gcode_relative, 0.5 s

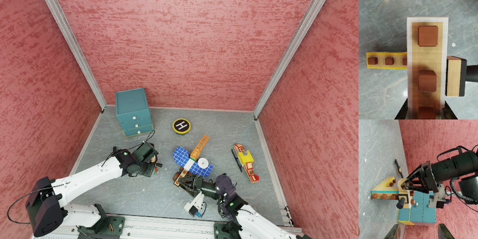R 155 -50 182, 22 97 -13, 8 11 99, 44. L 234 125 120, 32 -9 -94, -26 -97 0, 31. Camera -78 -48 896, 63 3 -77, 6 -100 1

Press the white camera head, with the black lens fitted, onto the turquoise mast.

T1 G91 G1 X0.0 Y0.0 Z0.0 A0.0 B0.0 C0.0 S44.0
T2 G91 G1 X18.3 Y-12.7 Z20.4 A-3.5 B-6.0 C0.6 S45.2
